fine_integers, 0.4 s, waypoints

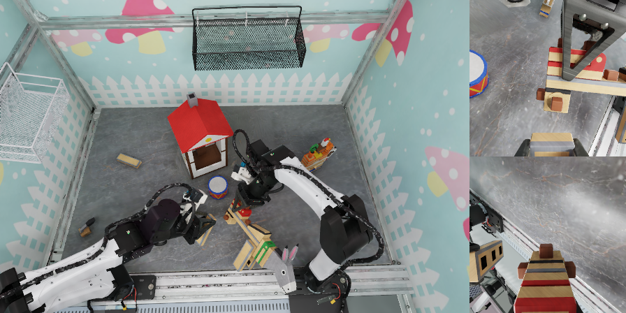R 201 -64 147, -34 56 -76, 22 -74 -64, 31. L 164 30 162, 34 -76 -55, -73 -59 36, 31. Camera -105 -27 986, 51 -3 -86, -3 -100 2
20118,-6415,14746,-24207,-4256,3274,3093,16380,2981,16182,21542,-7897,8619,3061

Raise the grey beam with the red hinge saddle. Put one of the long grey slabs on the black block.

19495,-5913,14655,-23999,-4192,3745,0,16524,1176,16182,20765,-8186,8966,0
